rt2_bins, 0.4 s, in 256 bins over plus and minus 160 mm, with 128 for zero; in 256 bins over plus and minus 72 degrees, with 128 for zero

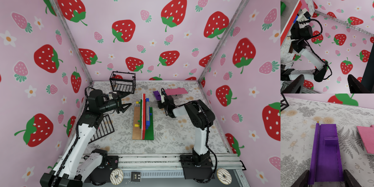R 473 -128 37, 82 23 -52, 26 -96 0, 54. L 264 120 354, 48 -86 -18, 37 1 93, 70. Camera -117 65 878, 62 -1 -78, -1 -100 0

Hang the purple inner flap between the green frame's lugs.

0 138 130 164 130 128 124 218 131 146 121 133 137 138 167
